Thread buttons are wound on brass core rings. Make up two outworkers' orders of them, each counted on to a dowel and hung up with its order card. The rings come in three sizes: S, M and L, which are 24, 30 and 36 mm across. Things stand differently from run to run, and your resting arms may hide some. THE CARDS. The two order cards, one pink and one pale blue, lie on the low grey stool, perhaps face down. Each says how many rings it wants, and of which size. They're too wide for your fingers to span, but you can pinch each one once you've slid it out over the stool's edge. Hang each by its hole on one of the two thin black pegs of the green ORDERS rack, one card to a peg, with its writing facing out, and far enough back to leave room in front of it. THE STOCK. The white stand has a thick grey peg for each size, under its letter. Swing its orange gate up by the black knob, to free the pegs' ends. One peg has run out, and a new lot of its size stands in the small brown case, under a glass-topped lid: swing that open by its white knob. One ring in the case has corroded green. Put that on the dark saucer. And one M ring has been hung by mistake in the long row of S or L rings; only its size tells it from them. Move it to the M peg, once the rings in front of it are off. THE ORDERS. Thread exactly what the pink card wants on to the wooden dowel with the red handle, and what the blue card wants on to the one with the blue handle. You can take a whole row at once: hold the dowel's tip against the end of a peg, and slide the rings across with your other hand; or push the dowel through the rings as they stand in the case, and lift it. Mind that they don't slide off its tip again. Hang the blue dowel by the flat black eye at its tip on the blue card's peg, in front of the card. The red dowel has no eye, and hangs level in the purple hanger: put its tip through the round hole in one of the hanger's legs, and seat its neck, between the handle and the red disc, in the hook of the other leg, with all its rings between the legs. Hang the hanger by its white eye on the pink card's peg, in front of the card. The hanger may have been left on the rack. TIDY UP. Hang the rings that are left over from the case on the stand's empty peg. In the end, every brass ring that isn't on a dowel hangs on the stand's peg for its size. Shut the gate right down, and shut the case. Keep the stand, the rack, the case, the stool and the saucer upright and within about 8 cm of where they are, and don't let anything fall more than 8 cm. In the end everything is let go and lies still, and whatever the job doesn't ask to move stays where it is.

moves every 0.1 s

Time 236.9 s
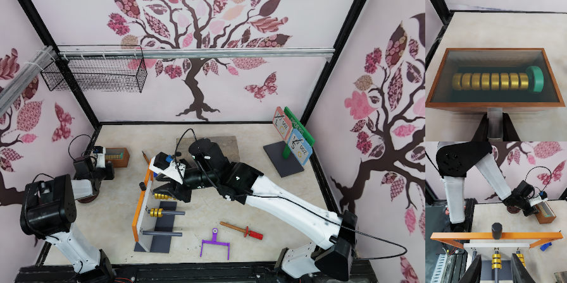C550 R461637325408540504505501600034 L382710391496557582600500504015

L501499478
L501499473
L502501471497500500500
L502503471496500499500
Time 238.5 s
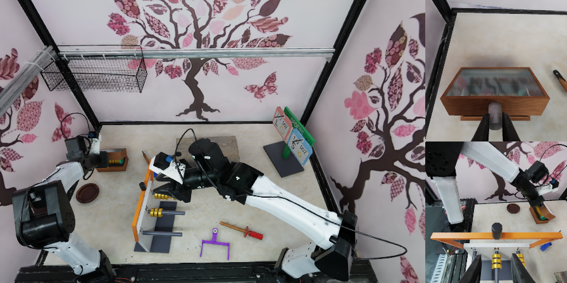C550 R461637325408540504505501600034 L382694393497571570600500504015

L502502509488500499500
L502505510487500499500
L502509509486500499500
L502512508486499499500
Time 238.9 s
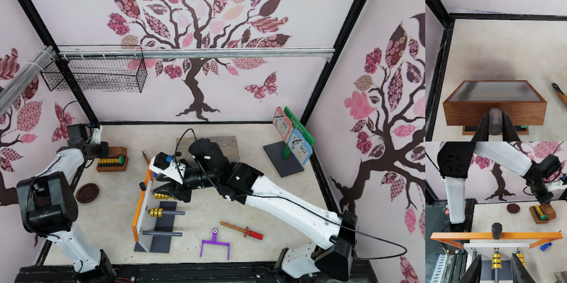C550 R461637325408540504505501600034 L382691401497575567600500504015

L502516506485499499500
L502518505484499499500
L502520506485499498500
L502521505485499499500
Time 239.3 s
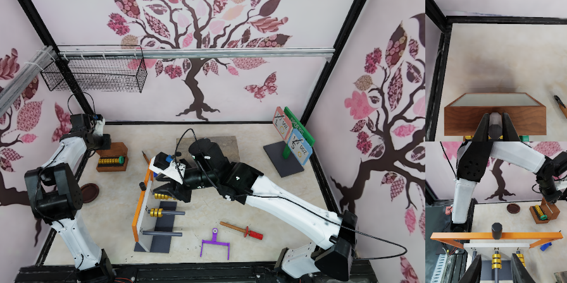C550 R461637325408540504505501600034 L381690410497578562600500503015

L502521498487499499500
L502522495487499499500
L502522493487499499500
L502522493487499499500
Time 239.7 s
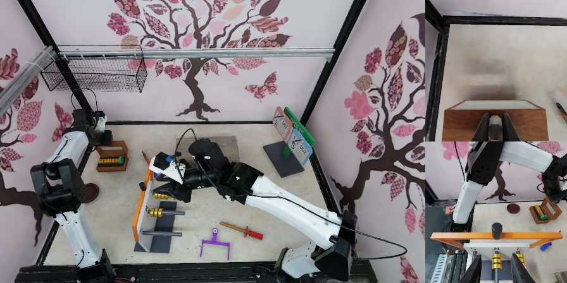C550 R461637325408540504505501600034 L381691414498581559600500503015

L502522492488499499500
L502522490488499499500
L502522491488499499500
L502522491488499499500
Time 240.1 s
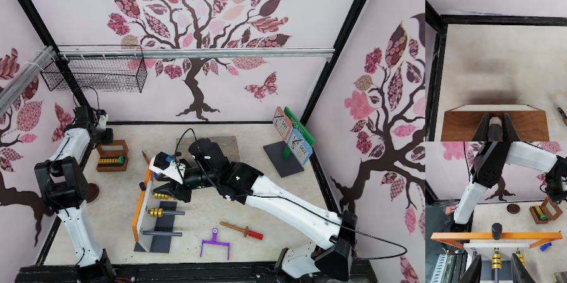C550 R461637325408540504505500600034 L381692417498582557600500504015

L502521491489499499500
L502519490490500499500
L502519488491500499519
L502518487491500500519
